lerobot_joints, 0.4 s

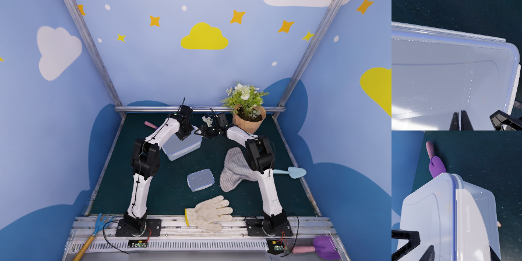R joints 22 137 105 -13 -45 29, 505 25 79, 22 83 -51, 30 -56 -77, 44. L joints -24 127 114 -53 1 -60, 478 91 101, 35 -16 -92, 54 -77 34, 0. Camera -124 52 876, 64 -1 -77, 0 -100 1
{"right_j1.pos": 21.8, "right_j2.pos": 136.9, "right_j3.pos": 105.1, "right_j4.pos": -13.3, "right_j5.pos": -44.6, "right_j6.pos": 29.0, "right_grip.pos": 47, "left_j1.pos": -23.6, "left_j2.pos": 127.1, "left_j3.pos": 113.6, "left_j4.pos": -53.3, "left_j5.pos": 0.7, "left_j6.pos": -59.6, "left_grip.pos": 0}

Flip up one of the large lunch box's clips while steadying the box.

{"right_j1.pos": 20.1, "right_j2.pos": 136.0, "right_j3.pos": 107.1, "right_j4.pos": -15.6, "right_j5.pos": -44.7, "right_j6.pos": 28.1, "right_grip.pos": 22, "left_j1.pos": -23.4, "left_j2.pos": 128.9, "left_j3.pos": 112.7, "left_j4.pos": -56.5, "left_j5.pos": 0.5, "left_j6.pos": -59.3, "left_grip.pos": 0}
